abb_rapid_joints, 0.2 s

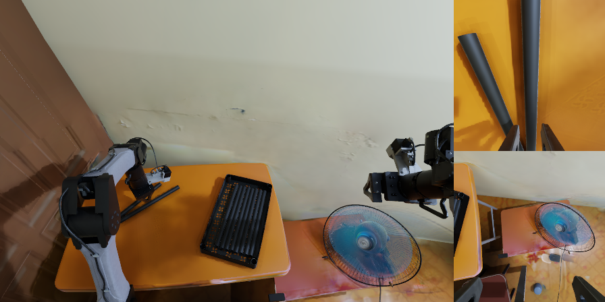R joints -12 77 100 -83 -5 -11, 283 -353 310, 49 -1 -87, 0 -100 1, 92. L joints 8 114 89 -63 1 57, 374 364 58, 1 0 -100, -75 -66 -1, 23. Camera -85 34 819, 68 4 -73, 6 -100 0
T_ROB_R: MoveAbsJ [-12.5,77.1,99.8,-83.2,-5.0,-11.1], vmax, fine, tool0;
T_ROB_R: g_MoveTo 92.0;
T_ROB_L: MoveAbsJ [8.0,114.1,88.8,-63.3,0.7,56.6], vmax, fine, tool0;
T_ROB_L: g_MoveTo 22.7;

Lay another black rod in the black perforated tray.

T_ROB_L: MoveAbsJ [7.8,114.6,87.6,-61.4,0.7,56.1], vmax, fine, tool0;
T_ROB_L: g_MoveTo 37.6;
